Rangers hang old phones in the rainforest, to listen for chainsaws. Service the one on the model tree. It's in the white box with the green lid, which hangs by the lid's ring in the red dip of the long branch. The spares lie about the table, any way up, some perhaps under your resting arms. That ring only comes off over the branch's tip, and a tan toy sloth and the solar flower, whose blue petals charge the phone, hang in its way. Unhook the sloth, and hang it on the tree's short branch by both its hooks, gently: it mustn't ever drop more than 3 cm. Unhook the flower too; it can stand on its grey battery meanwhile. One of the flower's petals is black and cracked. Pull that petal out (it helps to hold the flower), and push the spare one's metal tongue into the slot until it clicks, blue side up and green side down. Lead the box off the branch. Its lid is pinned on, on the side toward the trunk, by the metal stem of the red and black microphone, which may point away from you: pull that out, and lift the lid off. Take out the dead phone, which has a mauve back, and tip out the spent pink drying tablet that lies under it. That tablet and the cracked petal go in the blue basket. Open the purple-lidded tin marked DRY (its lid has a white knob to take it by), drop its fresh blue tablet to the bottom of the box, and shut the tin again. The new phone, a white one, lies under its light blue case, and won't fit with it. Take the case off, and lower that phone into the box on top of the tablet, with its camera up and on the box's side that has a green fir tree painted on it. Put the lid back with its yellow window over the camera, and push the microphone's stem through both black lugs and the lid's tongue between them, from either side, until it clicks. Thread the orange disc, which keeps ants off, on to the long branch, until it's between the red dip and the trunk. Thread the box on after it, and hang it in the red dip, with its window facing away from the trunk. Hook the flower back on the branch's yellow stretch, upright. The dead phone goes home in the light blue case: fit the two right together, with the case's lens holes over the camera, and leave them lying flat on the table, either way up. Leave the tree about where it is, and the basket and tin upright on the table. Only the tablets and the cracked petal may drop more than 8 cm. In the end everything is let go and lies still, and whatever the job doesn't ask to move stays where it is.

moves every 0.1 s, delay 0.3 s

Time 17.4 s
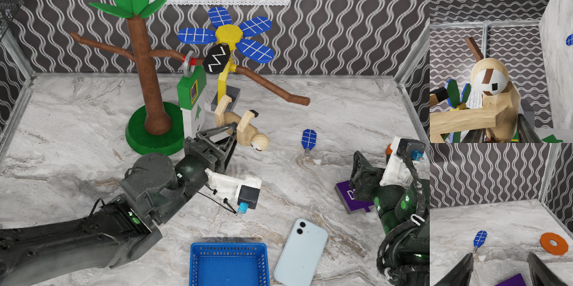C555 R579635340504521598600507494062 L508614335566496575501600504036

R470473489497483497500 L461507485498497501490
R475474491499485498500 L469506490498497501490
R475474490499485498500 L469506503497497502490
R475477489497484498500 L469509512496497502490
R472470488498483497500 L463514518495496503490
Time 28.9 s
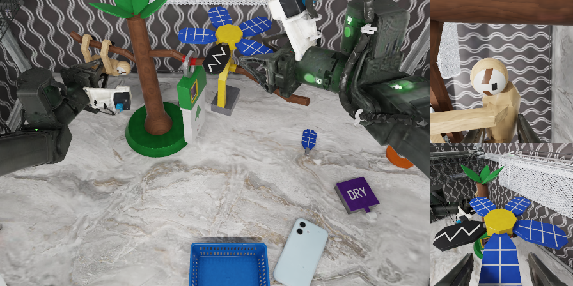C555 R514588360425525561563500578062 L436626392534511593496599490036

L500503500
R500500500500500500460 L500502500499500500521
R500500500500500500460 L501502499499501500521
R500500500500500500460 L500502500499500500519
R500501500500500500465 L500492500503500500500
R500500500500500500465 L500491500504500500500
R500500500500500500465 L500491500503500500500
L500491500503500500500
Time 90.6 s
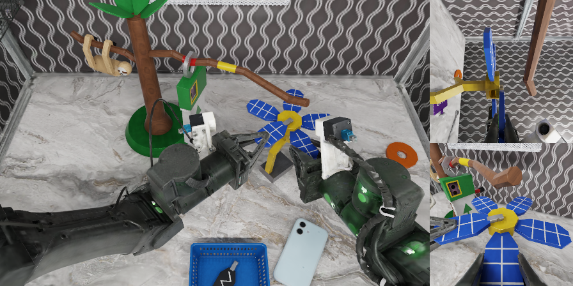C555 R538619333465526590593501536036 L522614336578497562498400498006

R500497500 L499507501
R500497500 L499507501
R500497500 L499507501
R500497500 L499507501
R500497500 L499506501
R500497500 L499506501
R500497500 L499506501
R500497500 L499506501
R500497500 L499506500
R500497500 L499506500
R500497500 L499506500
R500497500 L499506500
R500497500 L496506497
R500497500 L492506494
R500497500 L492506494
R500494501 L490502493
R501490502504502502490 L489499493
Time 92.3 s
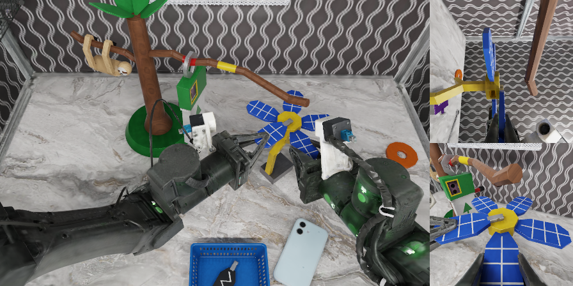C555 R538619333465527590593500536036 L522615336579498562498400499006

R502489503504502502490 L489497492
R502489503504502502490 L490497491
R503489504504502502490 L491497491500499500495
R502489503504502502490 L491497490
R502489503504502502490 L493497491
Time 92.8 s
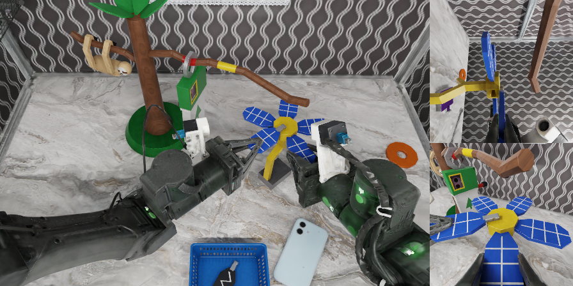C555 R537621332463529588592500539036 L519617334578499562499400500006

R502489504504502502490 L495497492
R501489504504502502490 L497497494
R500490503504501502490 L498498494
R500490503504501503490 L499498494
R499490503504500503490 L499498494
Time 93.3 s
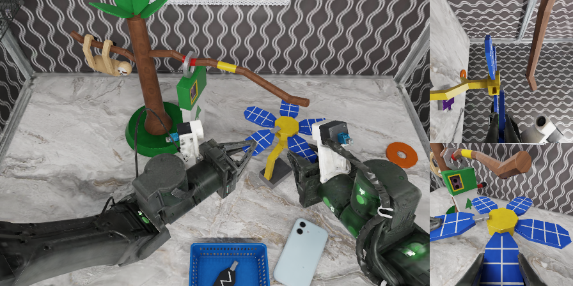C555 R537621332464529589593500538036 L516617333577499563499400499006

R498490503504500503490 L499497495
R496500501 L502477497504501494495
R495513499496497498490 L504462499508501490495
R496520498493497497490 L504461499508501490495
R496520498493497496490 L504462500508501490495
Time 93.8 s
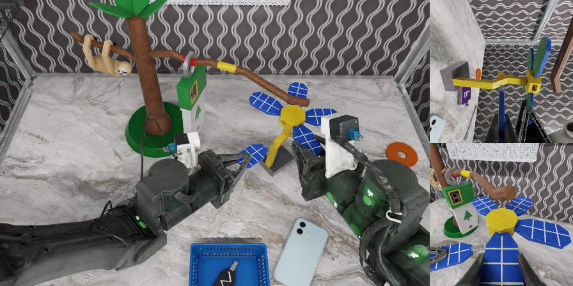C555 R538614333466520592594501535036 L514626332576511564508401508006

R497519498493498496490 L503465501508501491495
R498516498494498497490 L502474501506501492495
R499511498496499498490 L501485500504501495495
R500506498 L502494499502501497495
R500502499 L501498499
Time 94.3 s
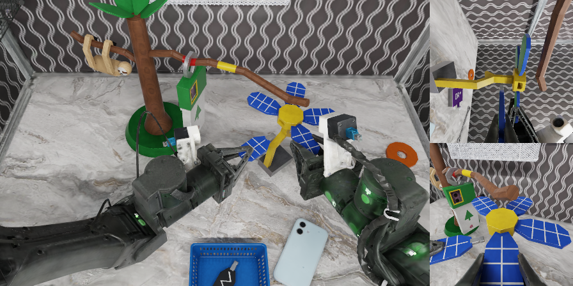C555 R538616333465522591593502536036 L515619332577504564503400503006

hold
L501503500
L501504500
L501504500
L500504500
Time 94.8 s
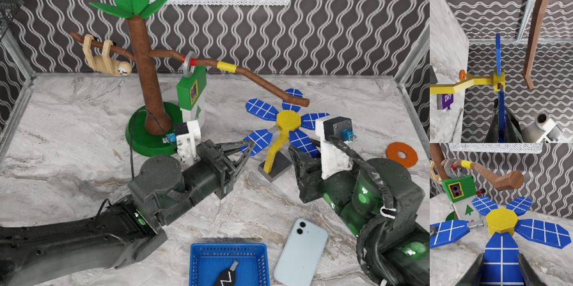C555 R538618333465525590593501536036 L515616332577499564499400499006

L500504500
L500504500
L500504500
L500504501
L501505501
L502506501
L503506501
L504506502
L504505503
L505503504
L504501503
L503500502
L502500501
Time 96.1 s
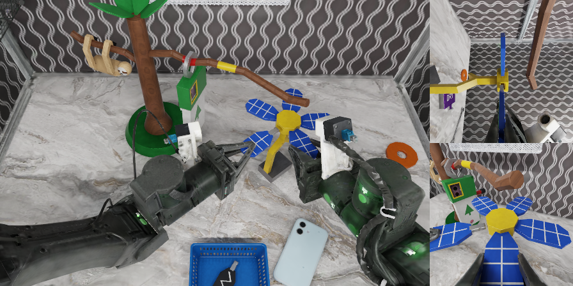C555 R538618333465525590593501536036 L516617332577500563500400500006

L502500501
L502500501
L502501501
hold
hold
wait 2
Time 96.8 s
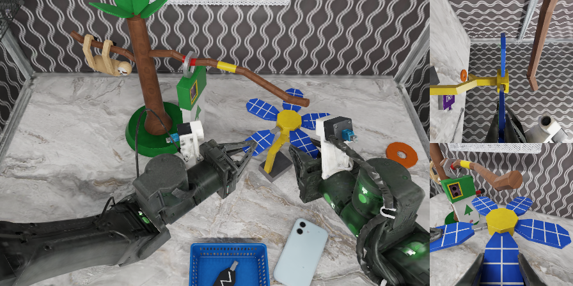C555 R538618333465525590593501536036 L516617333577500563499400500006

L501499500
L501499500
L502499501
L503499502
L504499502
L504499503
R498501500 L502500502
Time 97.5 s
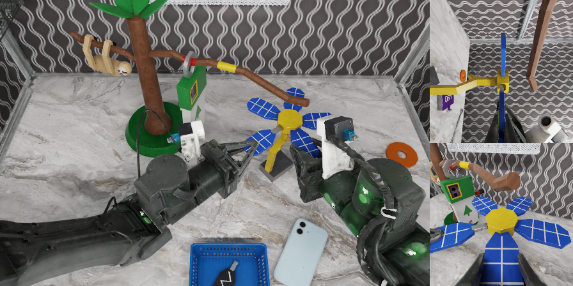C555 R538618333466525591594501535036 L517617333577499564499400500006

R498502499
R497502499
R497502499
R497502499
R497502499
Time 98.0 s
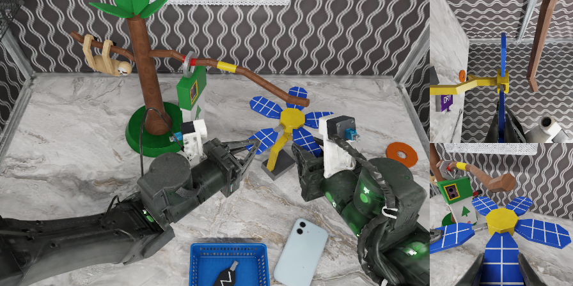C555 R539617334467524591594501534036 L518617334577499564499400500006

R497502499
R497502499
R497502499
R497502499
R497502499
R497501499
R497500499
R497500499
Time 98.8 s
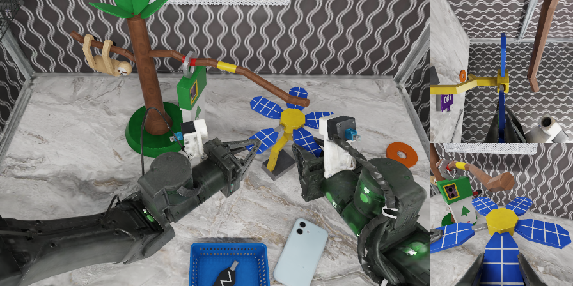C555 R539618334467525591594501534036 L518617334577500563499400500006

R497500499 L500498499
R497500499 L500497498
R497500499 L500497498
R497500499 L501496498
R497500499 L502496499
R497500499 L503496500
R497500499 L503496500
R497500499 L502496500
R496500499 L502496499
R497500499 L502496499
R497499499 L502496499
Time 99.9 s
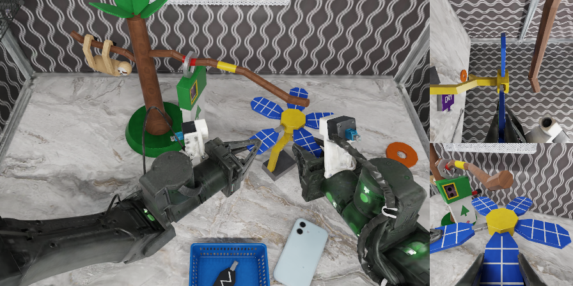C555 R539618334467525591594501533036 L518617334577500564500400501006

R497499498 L502496499
R497499498 L502496499
R497499499 L502496499
R497499498 L502496499
R497499498 L502496499
R497499499 L502496499
R497499499 L502496499
R497499498 L502496499
R497499498 L500496499
R497499498 L499496498
R497499499 L498496497
R497499499 L497496496
R497499498 L497496496
R497499498 L497496496
R497499499 L497497496
R497499499 L497497496
R497499499 L497497496
R497499499 L497497497
R498500499 L498498497
L500498498
L500498498
